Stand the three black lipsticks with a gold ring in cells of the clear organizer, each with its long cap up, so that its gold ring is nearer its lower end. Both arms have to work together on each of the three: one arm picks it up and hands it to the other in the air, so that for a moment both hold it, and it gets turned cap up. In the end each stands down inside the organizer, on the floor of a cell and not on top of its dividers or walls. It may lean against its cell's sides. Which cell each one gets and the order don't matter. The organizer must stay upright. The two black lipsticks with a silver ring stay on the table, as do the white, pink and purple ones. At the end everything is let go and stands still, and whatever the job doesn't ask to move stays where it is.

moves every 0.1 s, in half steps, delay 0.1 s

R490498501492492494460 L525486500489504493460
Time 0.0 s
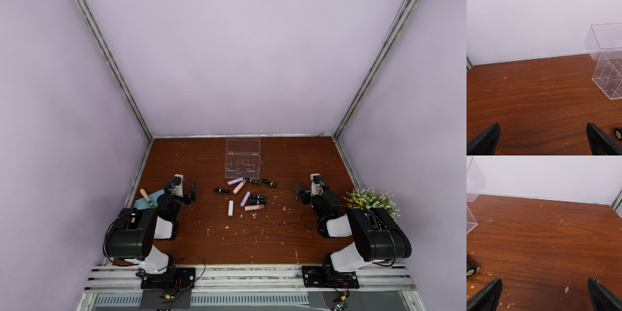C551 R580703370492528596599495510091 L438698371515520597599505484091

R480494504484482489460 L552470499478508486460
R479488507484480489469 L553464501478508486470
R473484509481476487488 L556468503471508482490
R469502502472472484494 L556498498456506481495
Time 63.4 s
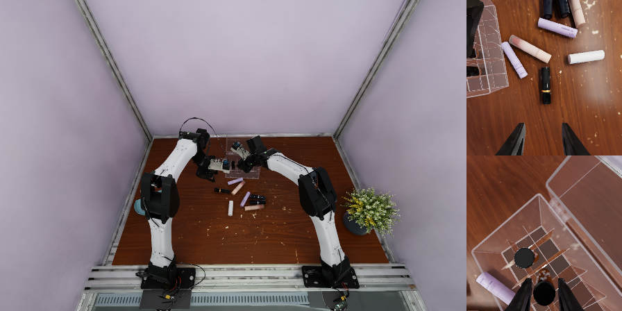C551 R502705401448575541562500579028 L474695373534594492480499402039

R516422484 L509558501512490536500
R526394477501510508515 L503544514514490523500
R538372468503520516515 L496534520513490513500
R539372470504524518508 L494524521511492507500
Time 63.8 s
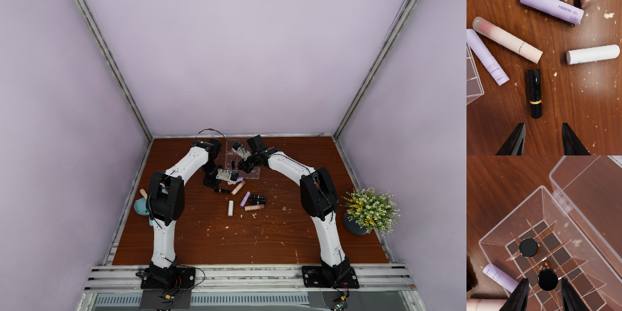C551 R503702398450577539562502578038 L477706369518598492480496402039

R549388463503528520500 L497512518508494504500
R552412461498532520500 L498502513507496502500
R558432458495532516500 L499500511505496503500
R540438476501526515500 L498500507
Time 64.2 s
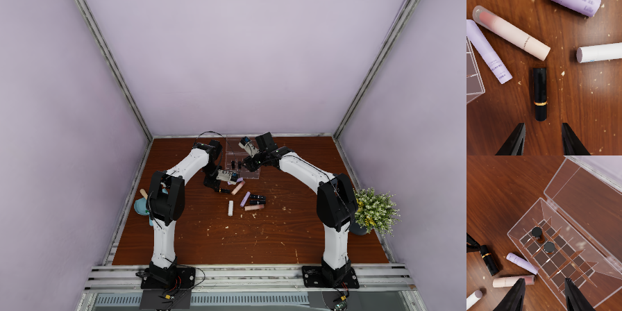C551 R510689391448574544570508571042 L476708371517598496482499402039

R535436484504524513500 L497500505
R531442485504522513500 L497498505
R532446483504520511500 L497498503
R531444485506518511500 L497500503
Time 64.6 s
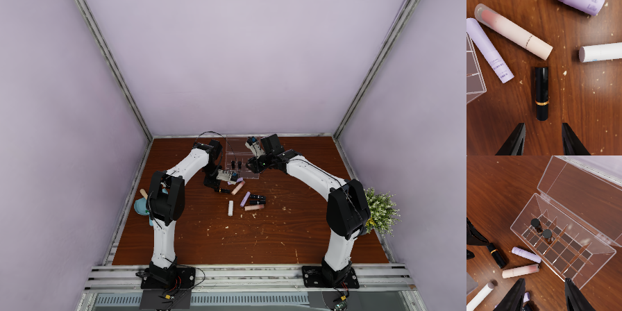C551 R514685387449572547576513563042 L476708371517599496483499402039

R528446491506516511500 L497500503
R525448492507516508500 L497498503
R523454492507514508500 L497498503
R523456492506514506500 L497498503
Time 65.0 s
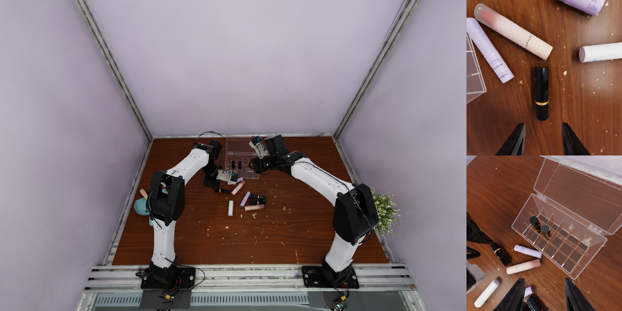C551 R517682385450571549579515559042 L476708371517599496483499402039

R522454491507512508500
R521454493507512508500
R518458496506510506500
R513462502508508504500
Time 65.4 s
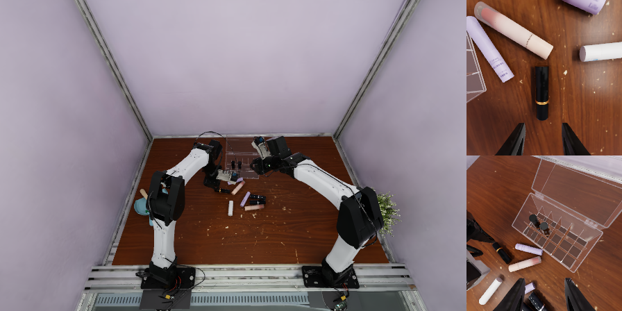C551 R518681383450571551581517556042 L476708371516599496483499401039

R511464503508506504500
R511466503508506504500
R511466503508506504500
R511464503508506504500
R511464503508506504500
R511466503508506504500
R511464503508506504500
R511464503508506504500
R511466503508506504500
R511466503508506504500
R511464503508504504500
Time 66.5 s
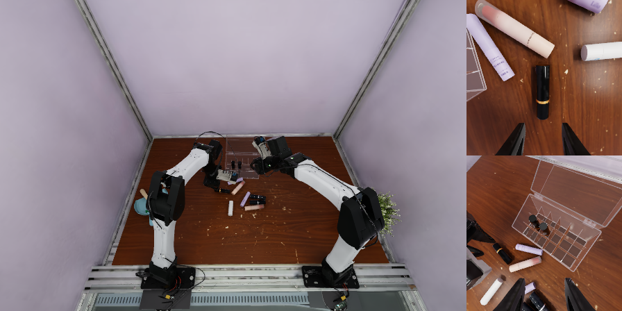C551 R519680383451570551582518555042 L476708371516599497484499401039

R511466503508504504500
R511466503508504504500
R511466501508504504500
R509466501508504504500
R509466501508504504500
R509466501508504504500
R509466501508504504500
R509466501508504504500
R508468499507504502500
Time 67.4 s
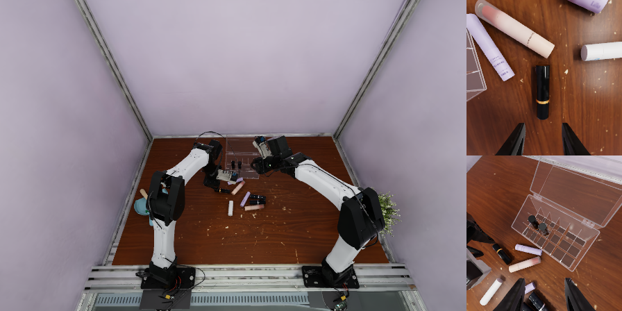C551 R519680383451570552582517555042 L476708371516599497484499401039

R506476500505504503500
R504490501
hold
hold
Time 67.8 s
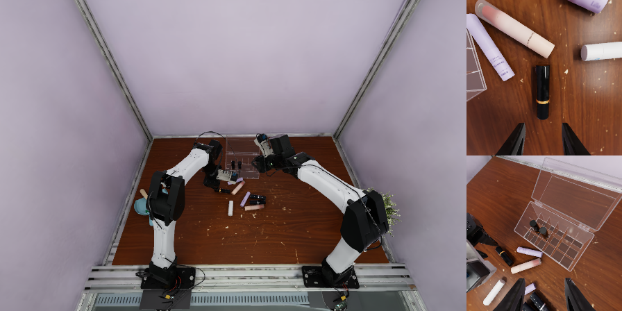C551 R520676383450568554582517555042 L476708371516599497484499401039

hold
L503514501
L504528501
L504540501
L503544497
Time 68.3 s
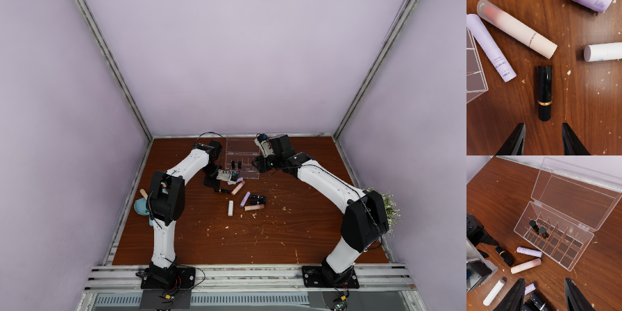C551 R520676383450568554582517554042 L476709372516599498484500401039

L504542501
L506540500
L506540498
L504544494
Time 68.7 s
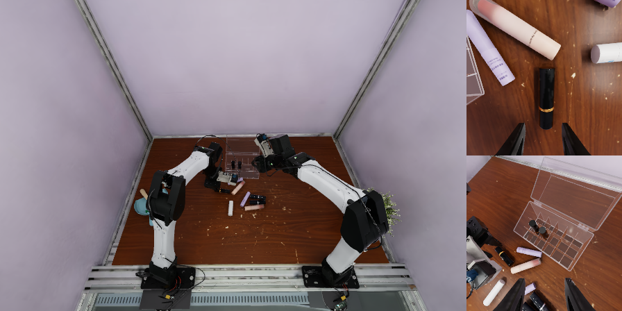C551 R520676383450568554582517554042 L476712372517599500484502401039

L504542492494498502500
L504544492492498503500
L504544492492500503500
L504540492492500503500
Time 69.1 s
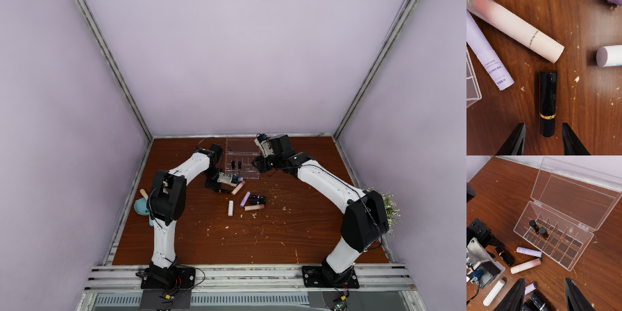C551 R520676383450568554582517554042 L477715373517599500484503401039

L501536489492500503500
L501530489492500503500
L501528489492500503500
L501526489492500503500
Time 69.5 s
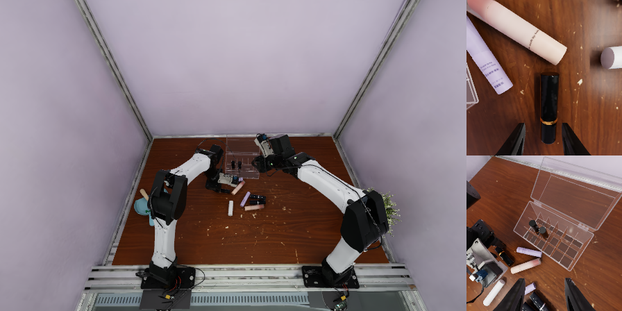C551 R520676383450568554582517554042 L477716373517599500484503401039

L501526489492500503500
L501526489492500503500
L501526489492500503500
L501526489492500503500
L499524490494500502500
L498516494
L499506498
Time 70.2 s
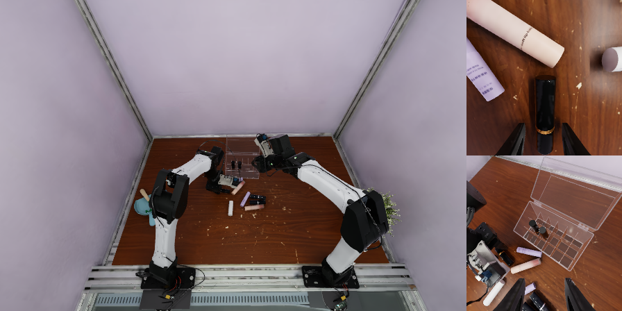C551 R520676383450568554582517554042 L477719371516599498484500401039

hold
hold
hold
hold
L500500500500500500460
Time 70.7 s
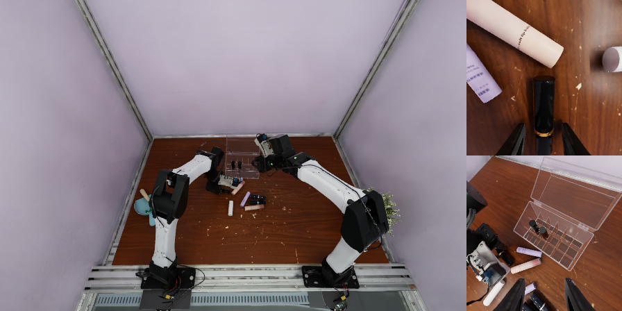C551 R520676383450568554582517554042 L477719371516599498484500401039

L500500500500500500460
L500500500500500500482
L500500500500500500482
L500500500500500500482
L501484504503500497490
L502468506507500496490
L500444506507500496490
L500420506507500496490
L505396509506500487490
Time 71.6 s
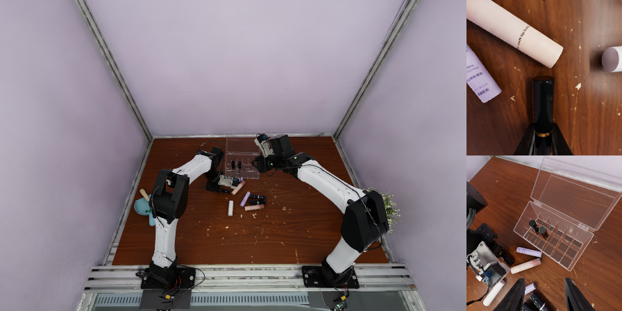C551 R520676383450568554582517554042 L477719371516599497484500401018

L513380513505500477490
L522388508500502462490
L523402501495502453490
L528416497490504446490
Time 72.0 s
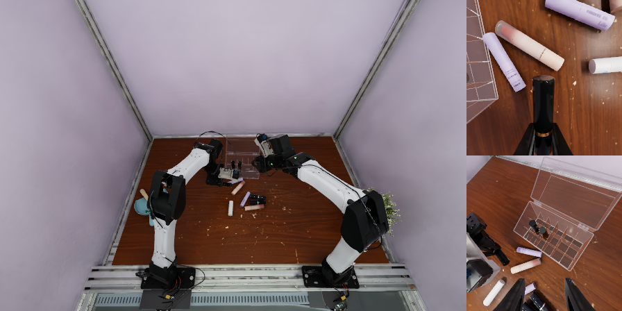C551 R520676383450568554582517554042 L480707374525597498485502401018

L537418498491506442490
L549418503492508439490
L554424505492508437490
R491484480497512511500 L556434504492508437490
